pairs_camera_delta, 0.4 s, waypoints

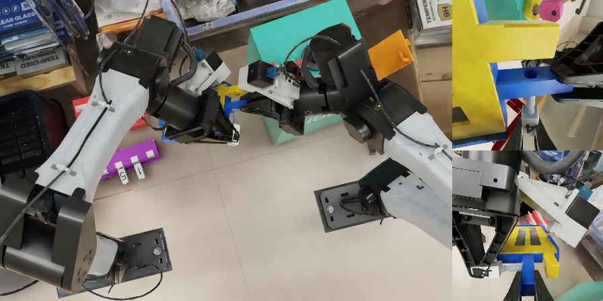R 34 -76 837, -86 4 52, 10 -96 25, 14. L 6 -23 837, 75 39 53, 62 -15 -77, 13. Camera 1157, 0 -17 -99

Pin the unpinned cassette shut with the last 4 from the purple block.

R: position x=+1 y=+0 z=+1 rotation rx=-0.1 ry=+0.0 rz=-0.1 grip=-14 | L: position x=+1 y=-16 z=+4 rotation rx=+0.3 ry=+0.1 rz=+0.0 grip=-13
